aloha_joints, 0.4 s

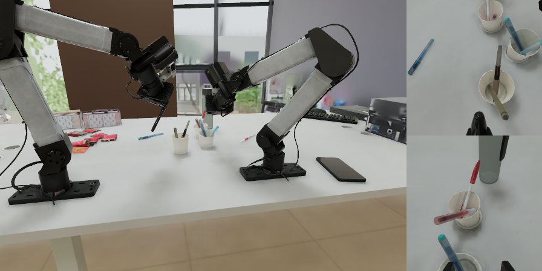R joints 44 56 30 -11 35 25, 276 -183 153, 87 3 -50, 2 -100 -3, 39. L joints -75 77 64 -42 -35 -27, 181 14 200, 68 -30 -67, -53 -83 -16, 8. Camera -580 22 329, 94 -18 -31, -18 -98 0
[-1.306, 1.338, 1.111, -0.738, -0.610, -0.479, 0.09, 0.761, 0.972, 0.524, -0.198, 0.613, 0.437, 0.42]

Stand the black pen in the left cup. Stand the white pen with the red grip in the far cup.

[-1.311, 1.314, 1.089, -0.701, -0.646, -0.494, 0.00, 0.764, 0.961, 0.531, -0.185, 0.655, 0.443, 0.40]
